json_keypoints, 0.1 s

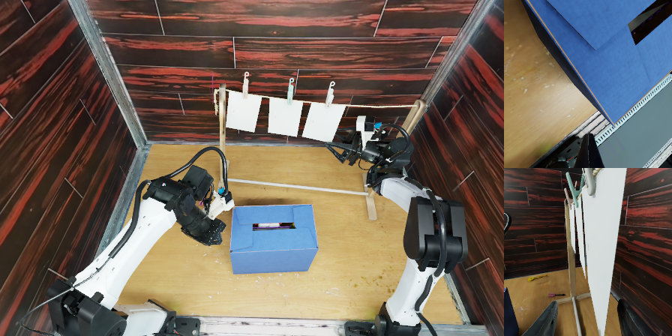R 481 -171 321, 34 93 13, 94 -35 -2, 60. L 191 153 211, -4 -40 -92, -49 -79 36, 0. Camera -101 53 893, 63 2 -78, 3 -100 0
{"right": {"points": [439.2, -282.7, 304.6, 443.1, -157.4, 321.2, 518.0, -185.0, 319.8]}, "left": {"points": [195.4, 201.0, 320.7, 185.9, 145.4, 214.3, 195.8, 161.2, 207.1]}}

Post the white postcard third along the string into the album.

{"right": {"points": [452.4, -274.4, 293.9, 459.7, -149.2, 311.3, 534.4, -178.9, 307.7]}, "left": {"points": [195.4, 200.8, 320.8, 185.9, 145.4, 214.3, 195.8, 161.2, 207.1]}}
